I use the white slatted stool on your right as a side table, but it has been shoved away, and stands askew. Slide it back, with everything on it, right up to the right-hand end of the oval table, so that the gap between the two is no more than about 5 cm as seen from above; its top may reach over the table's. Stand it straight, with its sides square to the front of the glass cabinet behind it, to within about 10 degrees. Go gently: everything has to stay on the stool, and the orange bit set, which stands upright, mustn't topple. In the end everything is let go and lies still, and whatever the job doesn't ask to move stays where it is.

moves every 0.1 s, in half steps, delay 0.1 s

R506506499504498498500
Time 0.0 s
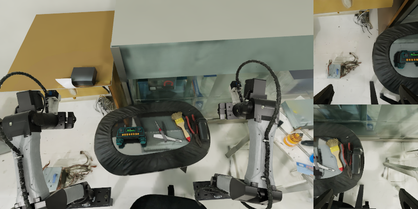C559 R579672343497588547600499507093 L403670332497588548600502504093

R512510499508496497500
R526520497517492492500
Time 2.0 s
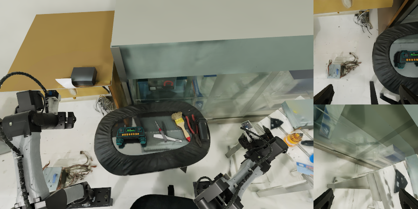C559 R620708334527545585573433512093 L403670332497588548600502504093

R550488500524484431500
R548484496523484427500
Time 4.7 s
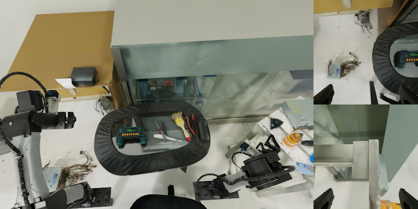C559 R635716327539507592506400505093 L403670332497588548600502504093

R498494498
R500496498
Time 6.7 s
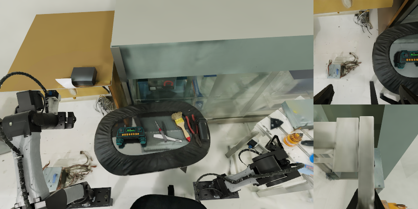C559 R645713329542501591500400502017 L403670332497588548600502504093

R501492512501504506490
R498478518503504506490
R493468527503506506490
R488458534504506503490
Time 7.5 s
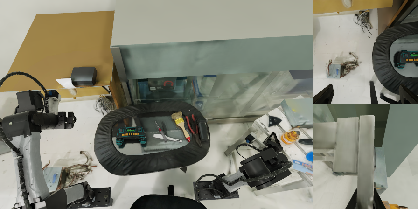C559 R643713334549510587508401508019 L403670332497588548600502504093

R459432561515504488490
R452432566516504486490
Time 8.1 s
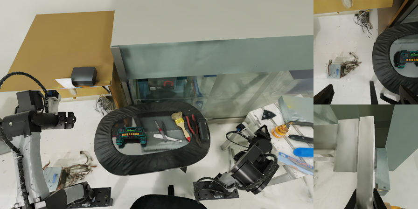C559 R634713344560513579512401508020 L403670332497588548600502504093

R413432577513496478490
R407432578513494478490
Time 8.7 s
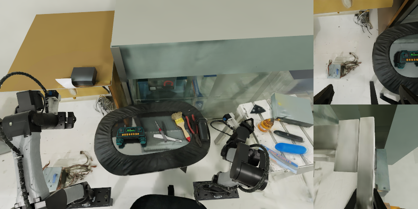C559 R620713353570513570512401506020 L403670332497588548600502504093

R391430580511490476490
R387430580511488476490
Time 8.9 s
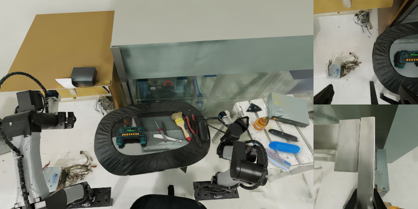C559 R615713356573512568511401506020 L403670332497588548600502504093

R383434577511488478490
R380436573512488480490
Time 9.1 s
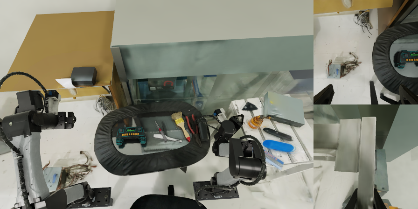C559 R609713358575511565509401507020 L403670332497588548600502504093

R378444569512488482490
R375452566510488485490
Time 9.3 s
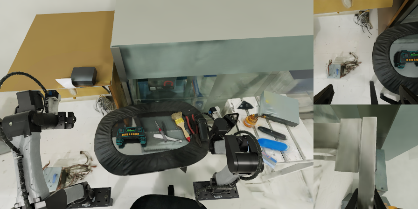C559 R603713361577509563507400506020 L403670332497588548600502504093

R377460562510488487490
R378466555508486487490
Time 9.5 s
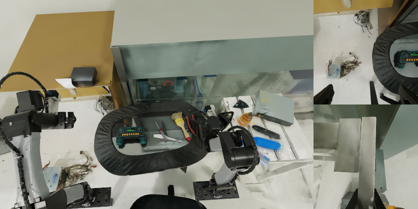C559 R597713363579506561505400504018 L403670332497588548600502504093

R401466546507484489490
R408474541503484492490
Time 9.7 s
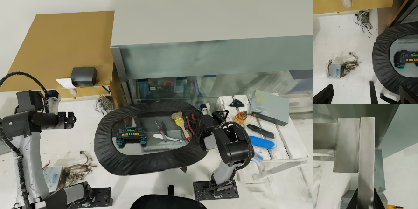C559 R592713365580504560503400503017 L403670332497588548600502504093

R414482539503484494490
R422482538503484494490
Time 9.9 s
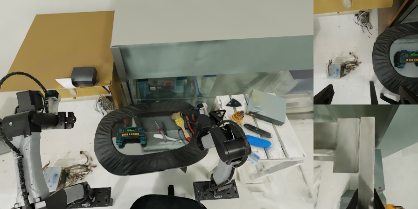C559 R590713365581503559502400503017 L403670332497588548600502504093

R422490536501482494490
R424496534501478496490
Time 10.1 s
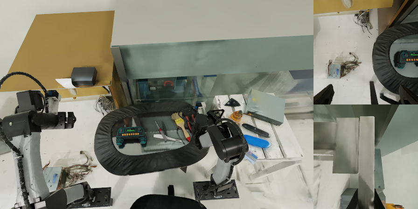C559 R588713365582502557501400502017 L403670332497588548600502504093

R427498533500478496490
R439498532500476496490
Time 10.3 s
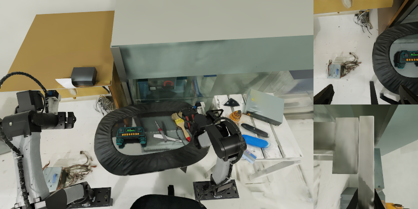C559 R587713366582501557501400501017 L403670332497588548600502504093

R447500531498476496490
R453502530498474498490
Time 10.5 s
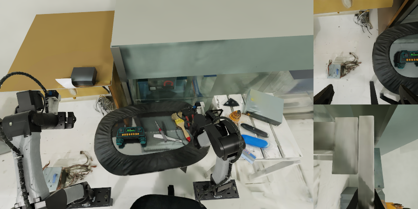C559 R587713366583501556500400501017 L403670332497588548600502504093

R459504529498474498490
R465504528498474498490
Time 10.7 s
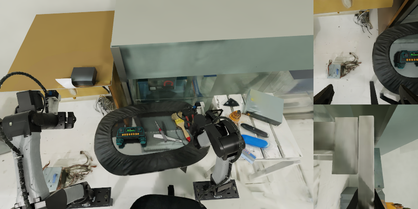C559 R587713366583501556500400501017 L403670332497588548600502504093

R467504528498474498490
R465504528498474498490
R465504528498474498490
R465504528498474496490
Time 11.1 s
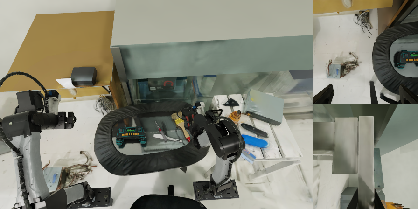C559 R587713366582501557500400501017 L403670332497588548600502504093

R465504528498476496490
R465504528498476498490
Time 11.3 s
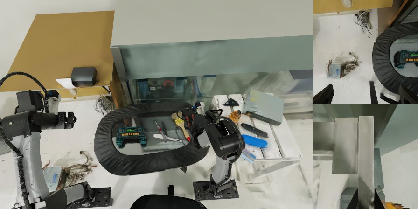C559 R587713366582500557500400500017 L403670332497588548600502504093

R465504528498476498490
R465504528496476499490
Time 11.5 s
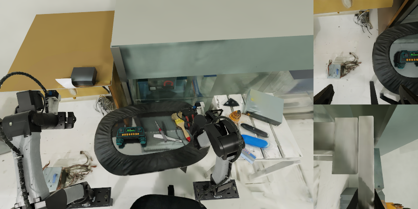C559 R587713366582500557500400500017 L403670332497588548600502504093

R465504528496476499490
R465506528496476499490
R465506528496476499490
R465504528496476499490
R465506528496476499490
R465506528496476499490
R500500500500500500490
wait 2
R496500502
R494500503498498498540
R496500502496498499540
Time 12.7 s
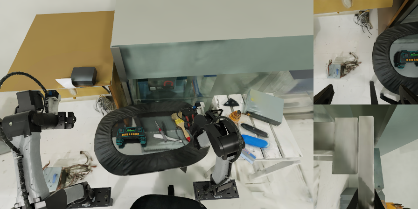C559 R587713366582500557500400501025 L403670332497588548600502504093

R494500501496498499540
R494500501496498499524
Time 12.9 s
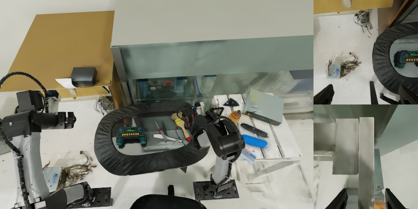C559 R587713366582501558500400502060 L403670332497588548600502504093

R482498498498494498519
R471498497500488500508
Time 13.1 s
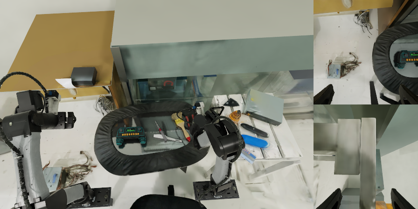C559 R587714366582501558499400502078 L403670332497588548600502504093

R451494498500480500500
R437490498502474502500
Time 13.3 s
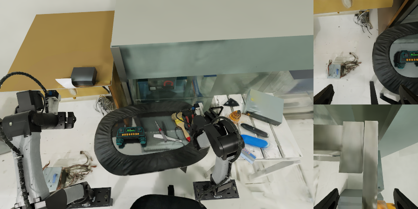C559 R584715366579501561498400504078 L403670332497588548600502504093

R429474499504470501500
R433470498504470501500
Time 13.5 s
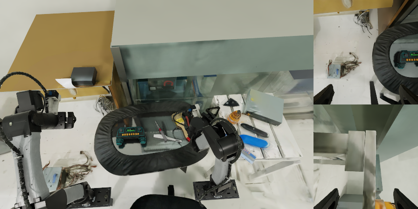C559 R578713365574501568498400503078 L403670332497588548600502504093

R451472498502478502500
R460468499500482500500
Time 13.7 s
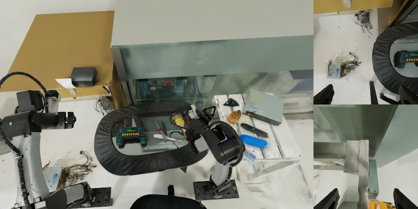C559 R574711365569500573499400501078 L403670332497588548600502504093

R460462499498482498500
R464460498498484498500
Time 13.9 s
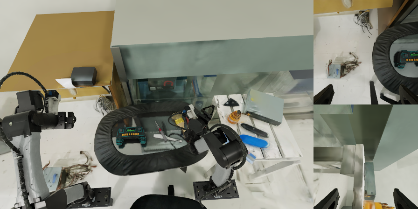C559 R571708365566500575500400500078 L403670332497588548600502504093

R469462498496486499500
R482480498494492497500
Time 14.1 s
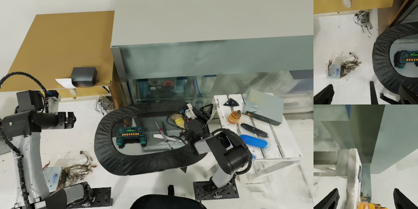C559 R569704365563500578500400499078 L403670332497588548600502504093

R488494499494494497500
R490502503496496499500
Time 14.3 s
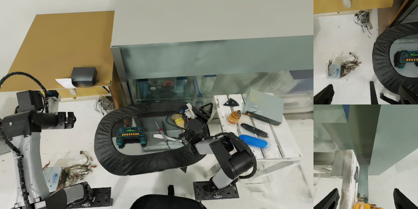C559 R569703365562500579499400501078 L403670332497588548600502504093

R492502503
R492500501
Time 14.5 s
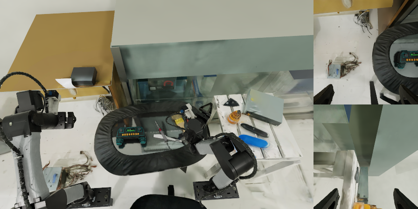C559 R568703365561501579499400502078 L403670332497588548600502504093

R494498501
R494498501
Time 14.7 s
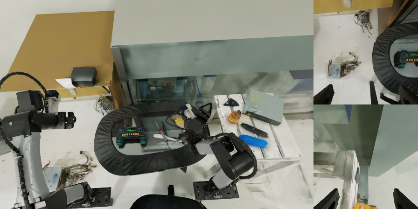C559 R568703365561501579498400502078 L403670332497588548600502504093

R494498501
R494496501
R494496501
R494496501
R494496501
R494496501
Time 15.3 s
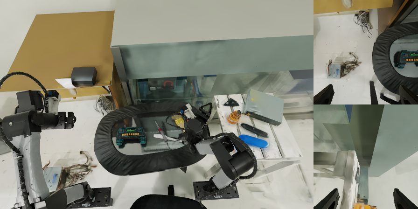C559 R568703365561501579498400503078 L403670332497588548600502504093

R494496501
R496496500
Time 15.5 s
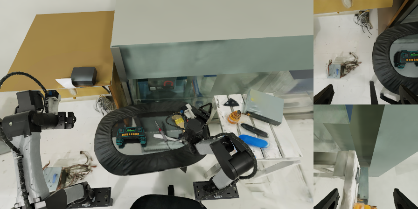C559 R568703365561501579498400503078 L403670332497588548600502504093

R496496500
R496494500
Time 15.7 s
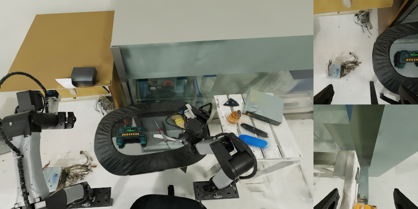C559 R568703365561501579498400503078 L403670332497588548600502504093

R494494501
R496496500
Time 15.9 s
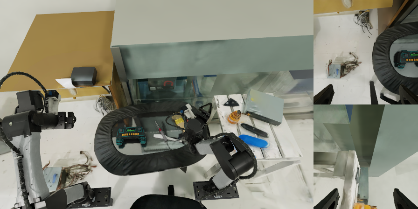C559 R568704365561501579498400503078 L403670332497588548600502504093

R496494500
R494494501
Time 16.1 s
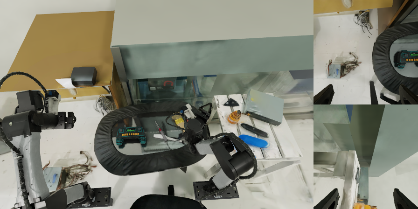C559 R568704365561501579498400503078 L403670332497588548600502504093

R494494501
R496494500
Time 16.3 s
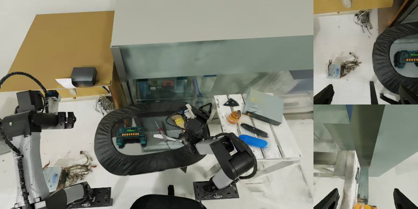C559 R568704365561501579498400503078 L403670332497588548600502504093

R496494500
R496494500
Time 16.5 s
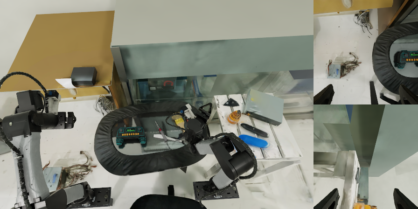C559 R568704365561501579498400503078 L403670332497588548600502504093

done
